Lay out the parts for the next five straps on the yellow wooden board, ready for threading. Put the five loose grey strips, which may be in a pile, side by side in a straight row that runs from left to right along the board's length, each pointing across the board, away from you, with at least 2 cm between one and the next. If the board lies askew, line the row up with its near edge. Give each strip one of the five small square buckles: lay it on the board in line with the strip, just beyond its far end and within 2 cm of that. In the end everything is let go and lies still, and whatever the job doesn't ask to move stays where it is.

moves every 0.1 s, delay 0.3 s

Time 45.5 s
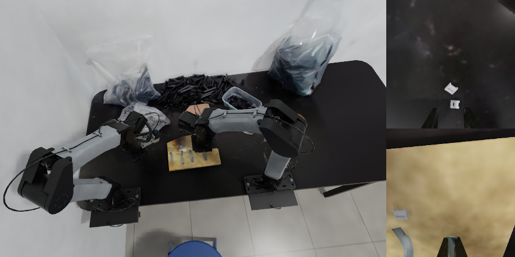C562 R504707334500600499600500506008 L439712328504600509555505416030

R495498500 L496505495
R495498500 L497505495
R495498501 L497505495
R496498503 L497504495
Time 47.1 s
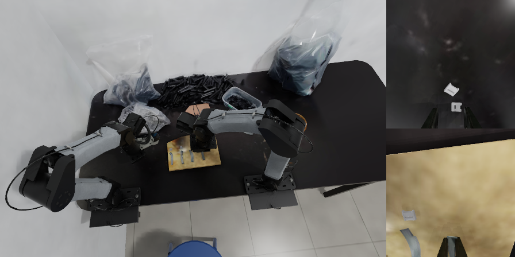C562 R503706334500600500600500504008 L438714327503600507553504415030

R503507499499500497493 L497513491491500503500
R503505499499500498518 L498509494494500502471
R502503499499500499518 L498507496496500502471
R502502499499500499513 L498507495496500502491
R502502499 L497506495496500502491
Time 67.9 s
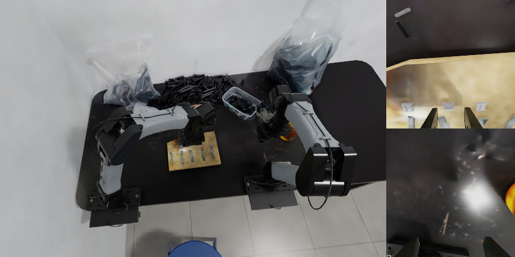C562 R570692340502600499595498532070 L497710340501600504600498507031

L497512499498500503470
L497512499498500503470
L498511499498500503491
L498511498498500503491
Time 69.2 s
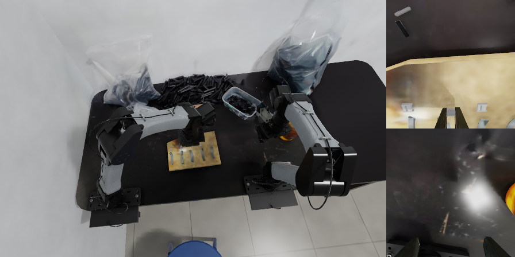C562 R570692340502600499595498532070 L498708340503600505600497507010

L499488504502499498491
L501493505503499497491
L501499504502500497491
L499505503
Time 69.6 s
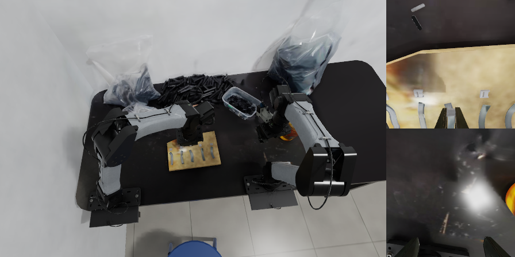C562 R570692340502600499595498532070 L495706338500600503600500507010

L496508501501500500491
L496510500
L496506501
L496504501499499501491
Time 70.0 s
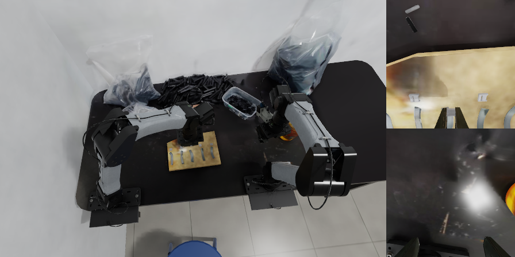C562 R570692340502600499595498532070 L496708338502600504600498507010

L496502502
L497501502
L497500501
L498499501
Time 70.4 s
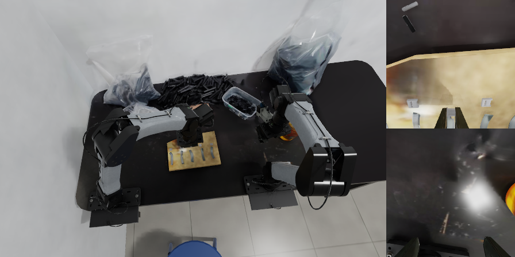C562 R570692340502600499595498532070 L496710338502600504600498507011

L498499501
L498499501
L498499501
L498499501
L498499501
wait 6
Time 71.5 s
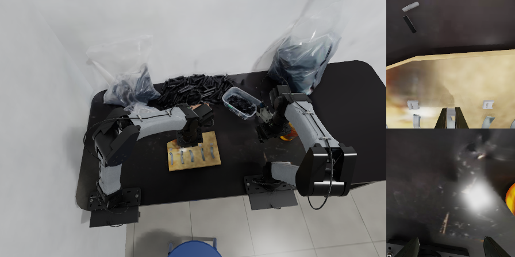C562 R570692340502600499595498532070 L495711339502600504600498508011

L500502500500501501491
L500504499
L499506499499500502491
L498508498499501503491
L498508499499501503516
L499507499499501502516
L500505500500501501512
L500504500
L499504499
L498504499
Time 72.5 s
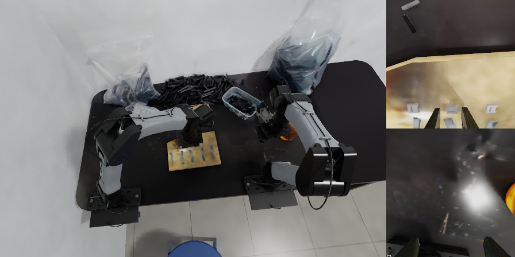C562 R570692340502600499595498532070 L495711338501600503600499508025

L500495500501500499500
L502485502503500497500
L504468503505500495500
L506451504507500492500
L496437500507500492500
L487430497507500493500
L467446488505500495540
L453464483504500496540
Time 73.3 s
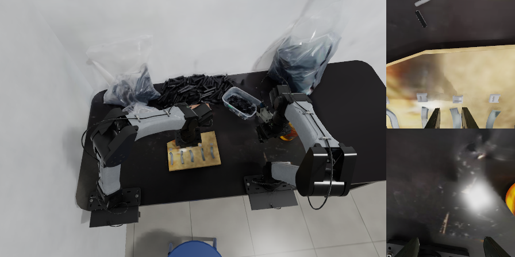C562 R570692340502600499595498532070 L493704337501600503600499508025

L437482473502500499524
L432491468500501502506
L433493467500501502500
L434493469500502501500
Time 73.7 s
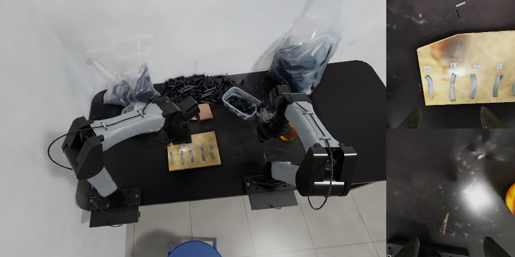C562 R570692340502600499595498532070 L474692329501600504600498509069

L446494475
L459496482502503500500
L478498490502503500500
L489499496501503500500
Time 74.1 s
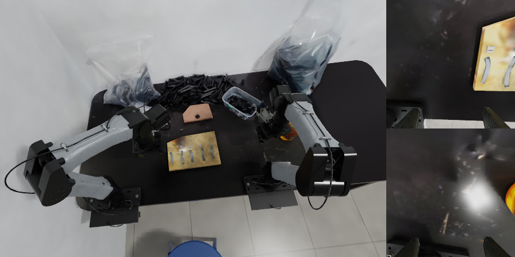C562 R570692340502600499595498532070 L454691320499600501599501511070

L496498500
L497498500
L498498500
L498498500
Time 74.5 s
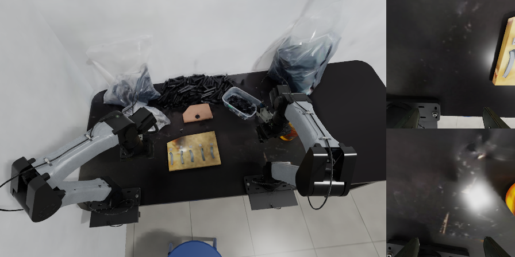C562 R570692340502600499595498532070 L448690318499600501600501508070

L498498500
L498499500
hold
hold
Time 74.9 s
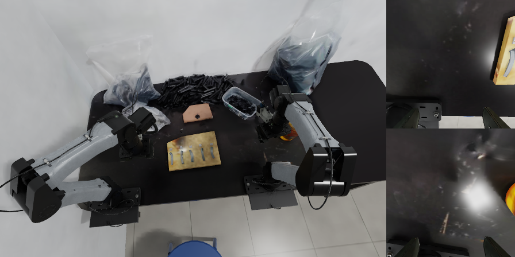C562 R570692340502600499595498532070 L448690318499600502600501508070

hold
hold
hold
hold
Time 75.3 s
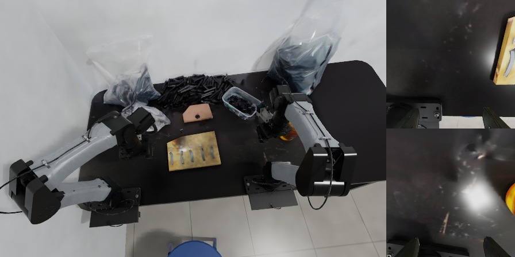C562 R570692340502600499595498532070 L448690318499600502600501508070

hold
hold
hold
hold
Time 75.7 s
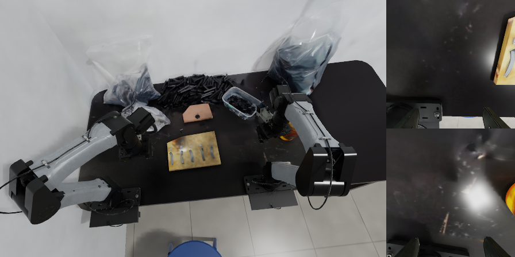C562 R570692340502600499595498532070 L448690318499600503600501508070

hold
hold
hold
hold
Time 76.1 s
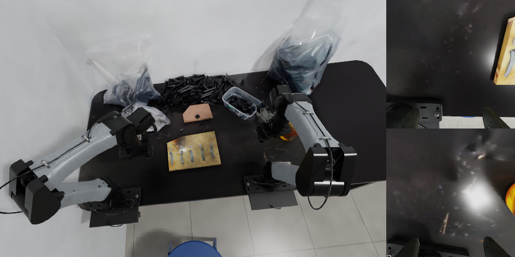C562 R570692340502600499595498532070 L448690318499600503600501508070

done
